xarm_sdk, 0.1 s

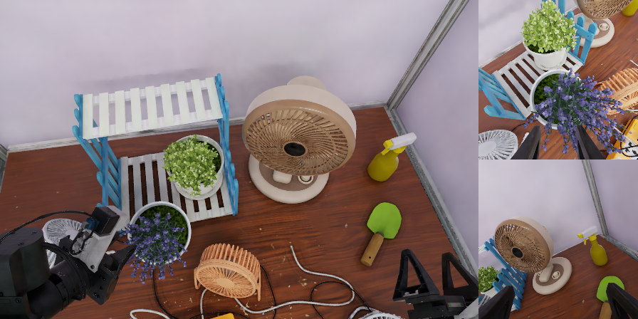R 234 -325 257, 99 -13 0, -12 -90 -42, 93. L 359 173 231, 58 -51 -63, -69 -72 -5, 35. Camera 161 12 807, 49 -10 -86, -19 -98 1
right.set_servo_cartesian([234.2, -325.0, 257.0, -90.2, -65.2, -97.4])
right.set_gripper_position(850)
left.set_servo_cartesian([358.5, 173.3, 231.0, -175.4, -50.6, -47.6])
left.set_gripper_position(326)

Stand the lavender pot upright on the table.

right.set_servo_cartesian([234.2, -325.0, 257.2, -90.1, -65.2, -97.5])
left.set_servo_cartesian([370.1, 186.4, 223.2, -188.0, -55.2, -28.8])
left.set_gripper_position(330)
